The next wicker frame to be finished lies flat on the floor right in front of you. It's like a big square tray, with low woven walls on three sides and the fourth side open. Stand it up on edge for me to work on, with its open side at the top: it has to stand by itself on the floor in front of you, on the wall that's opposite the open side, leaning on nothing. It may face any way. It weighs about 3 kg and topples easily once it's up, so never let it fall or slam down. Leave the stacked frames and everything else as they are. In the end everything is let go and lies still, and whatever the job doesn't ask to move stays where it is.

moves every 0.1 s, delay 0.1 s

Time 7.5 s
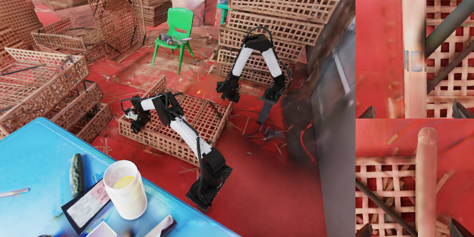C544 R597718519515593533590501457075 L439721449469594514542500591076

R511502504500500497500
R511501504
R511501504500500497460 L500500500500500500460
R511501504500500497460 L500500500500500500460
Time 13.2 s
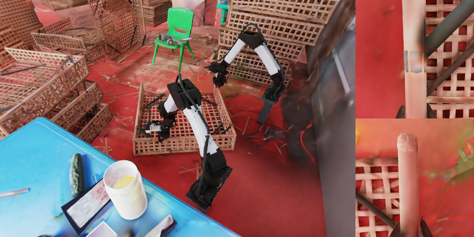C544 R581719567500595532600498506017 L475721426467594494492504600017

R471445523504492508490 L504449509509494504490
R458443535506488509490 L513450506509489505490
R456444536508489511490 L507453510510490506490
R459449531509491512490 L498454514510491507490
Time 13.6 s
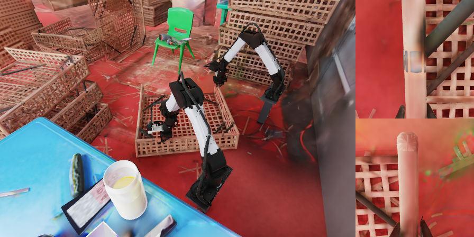C544 R582717569502596528599495510017 L480719424470595492489505599017

R453452533508490512490 L500455511509490508490
R453453532508490511490 L500454510509490508490
R443453539508486512490 L509456507509487508490
R451456532508489511490 L503457509508489509490
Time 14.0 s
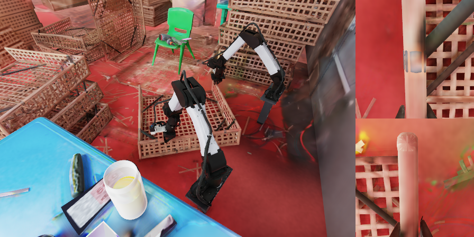C544 R578715573500596529599496514017 L484719423471595491485505599017

R446456535508487512490 L508457508508488509490
R450455532508489511490 L505458510508489509490
R441452537508487512490 L511459508508486509490
R448452531508489512490 L504458510508489509490
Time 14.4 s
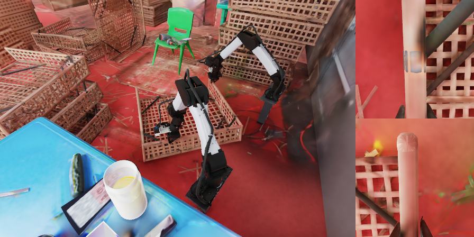C544 R571715579497596529597496523017 L491719422473595488476505597017

R442451533508487512490 L509459508508487509490
R450451526508490512490 L501459509507490510490
R451451525508491513490 L500459509507491510490
R448450526508490512490 L503460508507490510490
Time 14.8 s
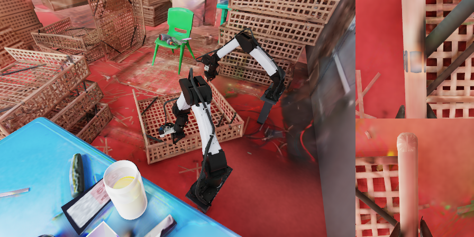C544 R565715584495596528595496531017 L497719421474595486468506595017

R450449524508491513490 L500459509507491510490
R444448526508489513490 L505460508507489510490
R451448522508491513490 L499460509507491510490
R454448519508493513490 L494460509507492510490
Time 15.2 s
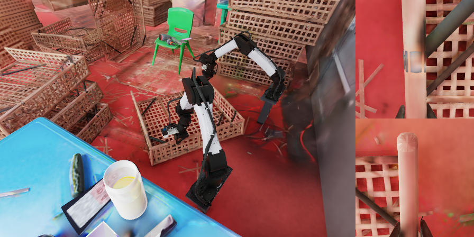C544 R559715587493596528593496536017 L502719421475595484463506593017

R457453517507493513490 L493463509506493510490
R454457518507492512490 L495466508505492510490
R458468515506492511490 L495472506505492510490
R463476512505494510490 L492479506504493510490
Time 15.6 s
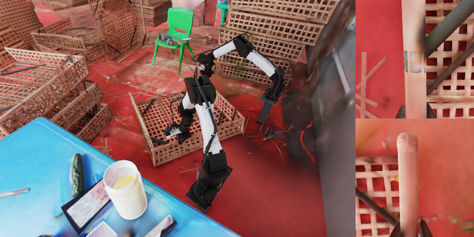C544 R556716589492596527592496540017 L504719420476595483460506591017

R467472511506495509490 L489479506504495510490
R470475509506495508490 L489483505504495509490
R473480507505495508490 L488486504503495509490
R474485506505496507490 L488488502502495509490
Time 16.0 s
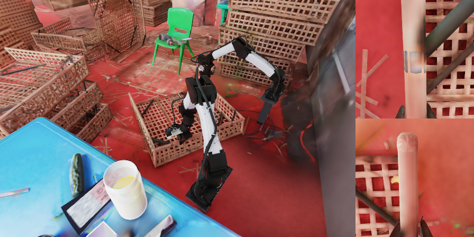C544 R555719590491596526591497541017 L506719420476595482458506591017

R475489504504496507490 L488489502502495509490
R476489504504496507490 L488488502502496509490
R476492504504496506490 L488489501502496509490
R477495503504496506490 L488491500502496509490
R478498503503496506490 L488492500501496509490
R479501502503496505490 L488494499501496509490
R479503501503496505490 L488496499501496509490
R480505501503496505490 L488496499501496509490
R480505501503496505490 L488496498501496509490
R480505501503496505490 L488496498501496509490
R480504501503496505490 L488496498501496509490
R480505501503496505490 L488496498501496508490
R480505501503496505490 L488496498501496508490
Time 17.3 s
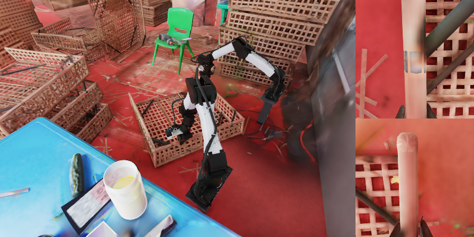C544 R555719590492596526591497541017 L506720420475595482458506590017

R480504501503496505490 L488496499501496508490
R480504501503496505490 L489495499500496508490
R479504501503496505490 L489495499500496507490
R479504501503496505490 L489495500500497507490
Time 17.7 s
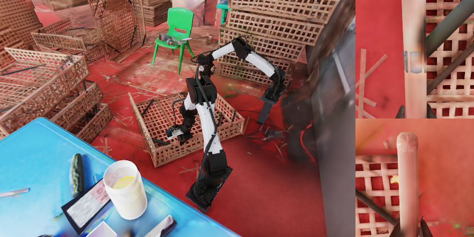C544 R555719589492596526591497541017 L506720420474595483457505590017

R479504501503496505490 L490495500500497506490
R479504501503496505490 L490495500500497506490
R479504501503496505490 L490495500500497505490
R479504501503496505490 L490495500500498505490
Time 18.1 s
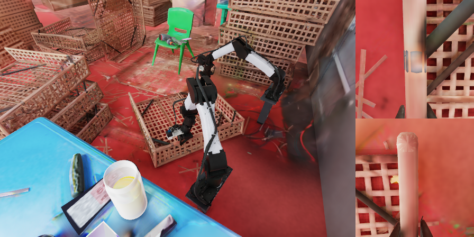C544 R555719589492596526591497541017 L506720420473595483457504590017

R479504501503496505490 L491495500500498505490
R479504501503496505490 L491495500500498504490
R485502500502496505490 L491495500500498504540
R491500499502497505490 L491495500500498504540
R496499497501498505490 L498489500500501499540
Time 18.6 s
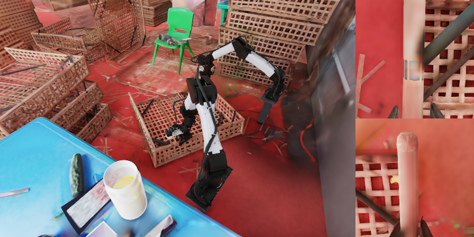C544 R555719589492596526591497541017 L501718420464591481452499587042

R501497496501498504490 L520488500499507488520
R499496497500498503490 L526477503499509484513
R499497496 L527470503499510483500
R497496495 L528469505500511482500
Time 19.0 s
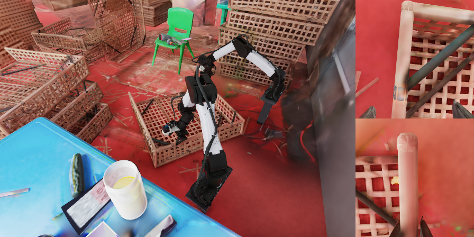C544 R555719589489596528591498541017 L495710419455587480448493585075

R497497495 L518477514500518483500
R497496495 L508485522499526485500
R498496495 L501497525497532486500
R498496496 L497505525495536486500
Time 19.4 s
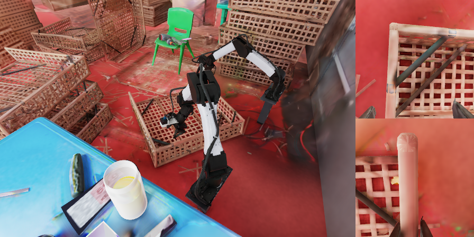C544 R555719589489595528591499541017 L492699423451586485454490588075

R498497496 L497509527494539487500
R499497497 L497511528493541487500
R499497498 L498514528492542488500
R499497498 L499517528492543488500
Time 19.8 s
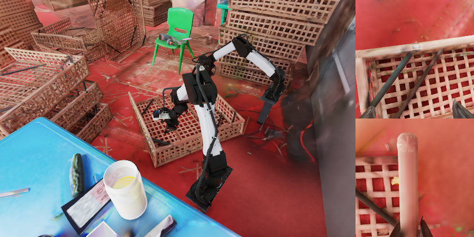C544 R555719589488595528591499541017 L480696430445583497475487596075

R499497498 L500521529491544488500
R499497498 L501525530490545488500
R499497498 L502529532490546488500
R499497498 L504531533491547488500
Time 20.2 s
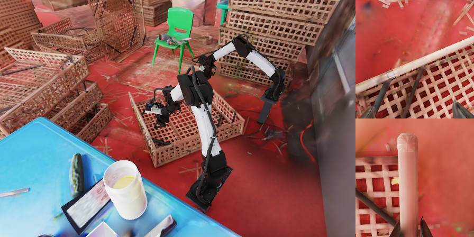C544 R555719589488595528591499541017 L468693437440579508498489599075

R499497498 L504531535491548488500
R499497498 L505530538492549488500
R499497498 L505529541493550489500
R499497498 L506528542494551490500
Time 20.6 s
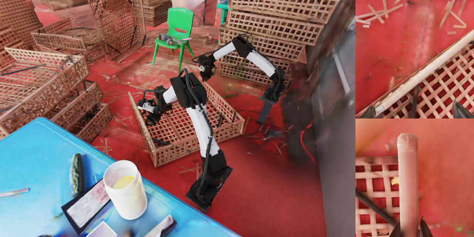C544 R555719589488595528591499541017 L457694443440578518522495597075

R499497498 L507527543495551491500
R499497498 L507527544496552492500
R499497498 L508526546497552493500
R499497498 L510525546498552493500
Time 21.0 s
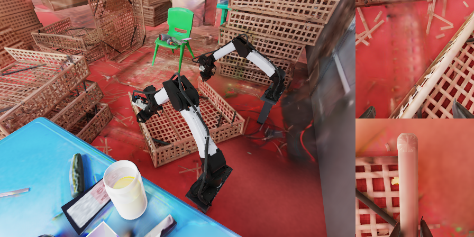C544 R555719589488595528591499541017 L446695450444578529545500589075

R499497497 L520524539499545492500
R499497498 L524524537499543492500
R499497498 L526524536499542491500
R499497498 L525524535500541492500
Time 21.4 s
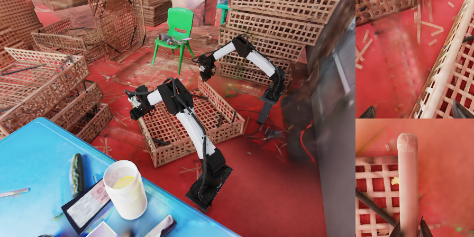C544 R555719589488595528591499541017 L438695455448577537561503579075

R499497498 L526523532501538492500
R499497498 L528523529501536491500
R499497498 L531523529502534491500
R499497498 L532522528502533491500
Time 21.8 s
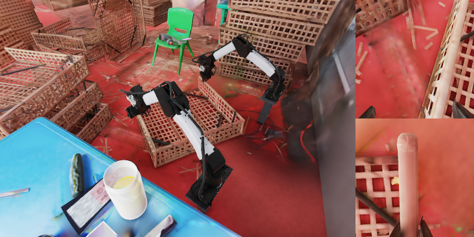C544 R555719589488595528591499541017 L433696459453577542572506569075

R499497498 L533522527502532491500
R499497498 L533522527502532491500
R499497498 L532522526503531491500
R499497498 L534522524503529491500
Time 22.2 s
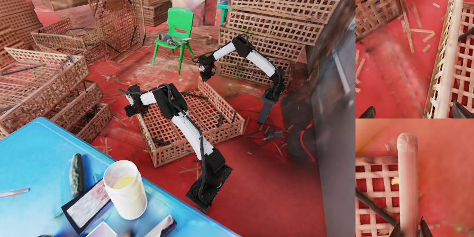C544 R555719589488595528591499541017 L431696461456577545577507564075

R499497498 L537522522503528491500
R499497498 L539521521502526491500
R499497498 L539521521502526490500
R499497498 L539521521503525490500
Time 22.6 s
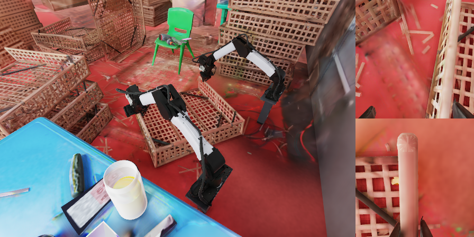C544 R555719589488595528591499541017 L430696462457577546578507562075

R499497498 L538521521503525490500
R499497498 L537518519503523491500
R499497498 L532511518504521492500
R499497498 L527502518506518493500
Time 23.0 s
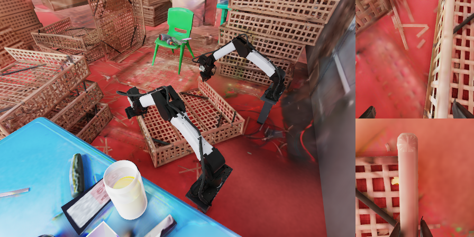C544 R555719589488595528591499541017 L433701462462580547583506556075

R499497498 L524499516506515493500
R499497498 L521500514506512493500
R499497498 L518500512505509493500
R499497498 L515500509504506494500
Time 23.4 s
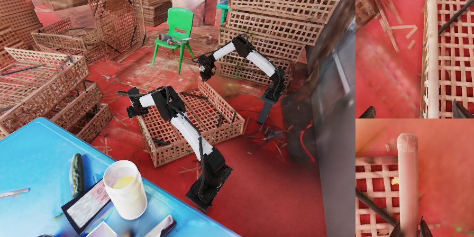C544 R555719589488595528591499541017 L435701465468579552588504548075

R499497498 L511500506503504495500
R499497498 L507500504502502497500
R499497498 L503500502
R499497498 L501501500
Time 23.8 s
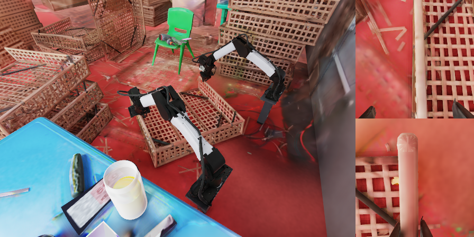C544 R555719589488595528591499541017 L438701467474579556590499544075

R499497498
R499497498
R499497499
R499497499 L499515504
R499497498 L498527509
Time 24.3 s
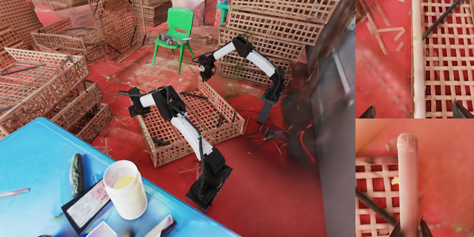C544 R555719589488595528591499541017 L439702467475579556590498543075

R499497498 L498525509
R499497498 L497521510
R499497498 L492510513502499502500
R499497498 L490505514503498503500
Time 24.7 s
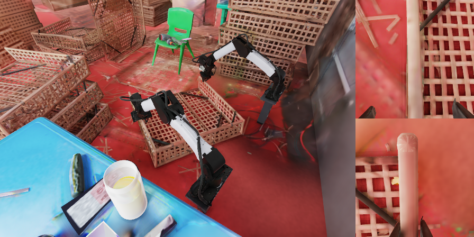C544 R555719589488595528591499541017 L440713468477581554590497543075

R499497498 L492507511502498503500
R499497499 L495508508
R499497498 L494504507
R499497498 L493501506501498503500
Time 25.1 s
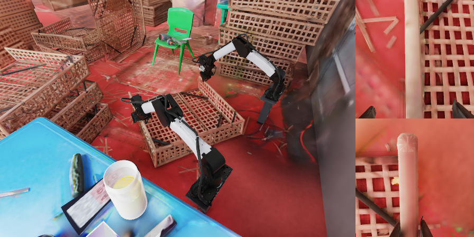C544 R555719589488595528591499541017 L440718471477580555590496543075

R499497498 L492499505501498503500
R499497498 L492500504501498503500
R499497498 L493502504501498502500
R499497499 L493503504
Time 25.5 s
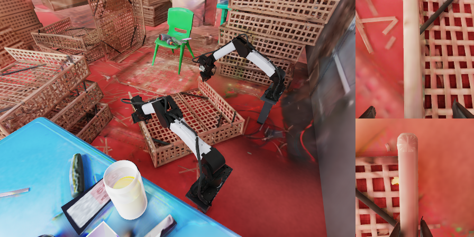C544 R555719589488595528591499541017 L439720472477580556590497543075

R499497499 L494500503501498502500
R499497499 L495497502
R498496499 L494494502
R499497498 L494494502501499503500
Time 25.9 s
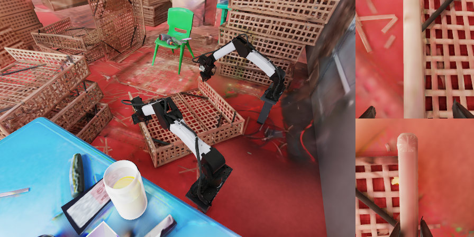C544 R555719589488595528591499541017 L439722472477580556590496543075

R498497498 L494494502501499503460
R499497498 L494494502501499503460
R499497498 L495495502500499502460
R499497498 L496495501500499502464
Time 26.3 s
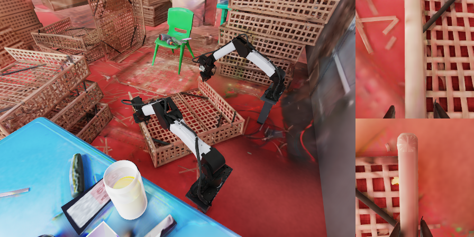C544 R555719589488595528591499541017 L439721473476579556590497543030

R499497498 L497496502500499501476
R499497499 L498497501500500501484
R499497499 L498497502500500501484
R499496499 L499497502501500501484
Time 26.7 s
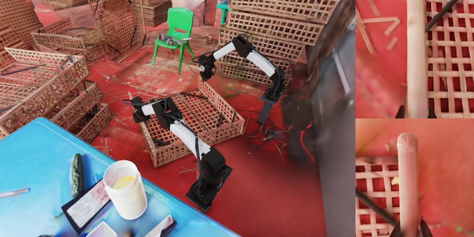C544 R555719589488595528591499541017 L438721473475579556590497544017

R498496498 L499497502
R499497498 L499497501
R499497499 L499497501
R498497499 L499497501
R498496499 L500497501
R498496499 L499498501
R498497499 L500498501
R498497499 L500498501
R498495500 L499496502
R497494500500499501490 L498494502
R496490501501499502490 L496487505502500502490
R495486502502499503490 L493481507504500503490
R495478502503499504490 L492474508505500504490
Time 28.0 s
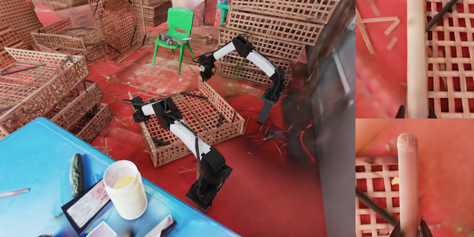C544 R555719589488595528591500541017 L438721473475579556590497544017

R495471502504499504490 L491467508505500504490
R495458499507498505490 L492460504506500504490
R494445497509498506490 L493452500507499505490
R491428495512497507490 L494443494508499505490
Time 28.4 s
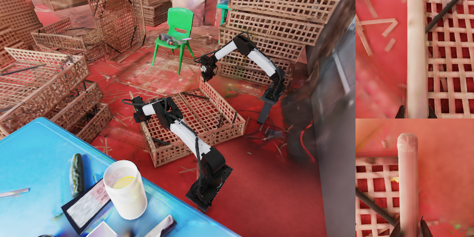C544 R560719587488595528592500539017 L440721474475578557591498542017

R479429500513495508490 L490445493506498503490
R470434506513494509490 L485450494505497502490
R469426505516494511490 L485446493507496503490
R470431506515494510490 L485448494507497503490
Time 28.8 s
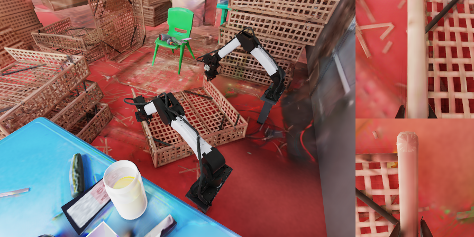C544 R565714584490595529593498537017 L442717473475576560592499540017

R469434507514494509490 L484451495506496503490
R470423502516494511490 L486445491508496504490
R472427503516494511490 L486447492508497504490
R471432504515494510490 L485451494506497503490
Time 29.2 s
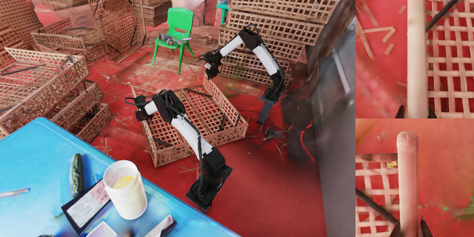C544 R565708582488594533593499537017 L443713471473574562592499540017

R471424501517494511490 L487446491508497503490
R472429502516494510490 L487447492508497504490
R470433504515494510490 L485451493507496503490
R472429502516494510490 L486449491508496504490
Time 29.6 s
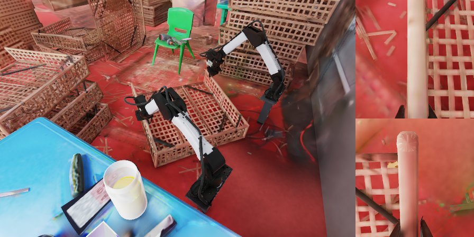C544 R566701580486592537593499538017 L444709469473572564592499540017

R476421496517494511490 L489444488510497505490
R475424497516494510490 L488446489509497504490
R472434502515494510490 L486453492507497503490
R474433501516494510490 L488451492508497504490
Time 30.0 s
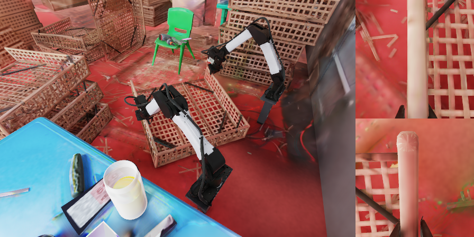C544 R567693577484590541593499538017 L445705466471569567591499540017

R478424494517495511490 L491445488511497505490
R477426495517494511490 L489447489509497504490
R477423493518494511490 L489446487510497504490
R480421491518495511490 L491443486511497505490
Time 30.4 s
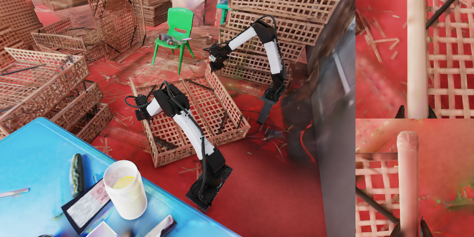C544 R568686574482587546592499538017 L446701464470565570591499540017

R478426494517495511490 L490447488510497505490
R476436499515495510490 L488453492508497504490
R478434496516495510490 L490451491510497505490
R482423489518495512490 L491445486512497506490
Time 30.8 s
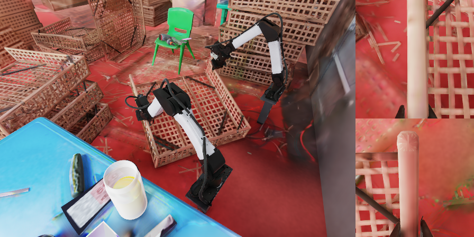C544 R569680571480584550592499538017 L447697461468561573591499541017

R481426491517495511490 L491447488511497505490
R481424489518495512490 L491446487511497505490
R479433495516495511490 L490450491510497504490
R482426489518495512490 L491447487511497505490
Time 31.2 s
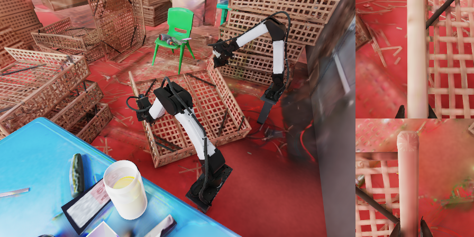C544 R571672566478581554592499538017 L448693458466556576591499541017

R484421485519495512490 L492443484513498506490
R482425488518495512490 L491447487512498505490
R483423486518495512490 L492446486512498505490
R482433492516496511490 L491450490511498505490
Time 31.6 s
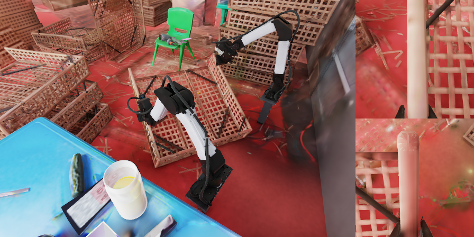C544 R573665561475577559592500539017 L449689454465551579591499541017

R486428486517496512490 L493446487512498506490
R489424481518496512490 L495443484513498507490
R488429485517496512490 L494446487512498506490
R489427483517497512490 L494445486512498507490
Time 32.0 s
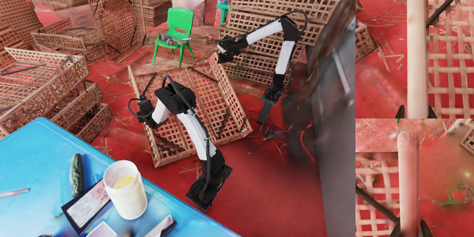C544 R574657556473572563592500540017 L451685450464545581591499541017

R488437490515497511490 L493449491511498506490
R491431484517497512490 L495445487513499507490
R494427479517497512490 L496441485514499508490
R492431483516497512490 L495444488513499507490
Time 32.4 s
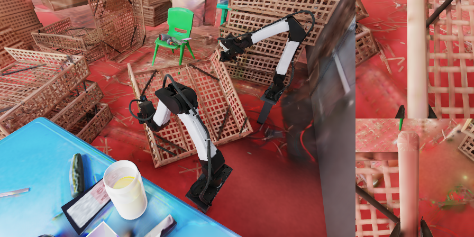C544 R576651551470568567592500540017 L452682446462541583591499542017

R494430482516498512490 L496442487513499507490
R492438489514498511490 L495445492511499507490
R497424479517498512490 L498435486515499509490
R495430485516498512490 L496437490514499509490
